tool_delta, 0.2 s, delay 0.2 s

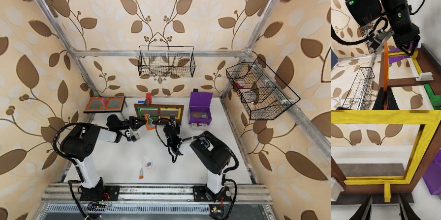R 47 710 465, 6 27 96, 100 -3 -5, 38. L -130 635 418, 99 -3 16, 0 99 16, 4. Camera 801, 0 78 63, 100 0 0

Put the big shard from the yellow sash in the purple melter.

R493526459516497524519 L514488537498505490496
